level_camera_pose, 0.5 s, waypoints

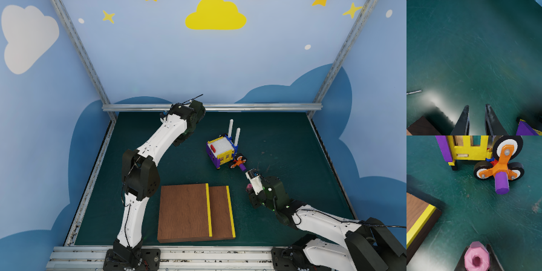R 190 839 383, -37 67 65, 87 -1 50, 20. L -130 722 564, -38 87 33, 69 2 73, 17. Camera 892, -1 78 63, 100 1 0
R547710346463567565587499550020 L467680391462587533569502573017

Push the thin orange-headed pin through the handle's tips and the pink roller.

R548710344466570562587499549000 L467681391463587534569502572016
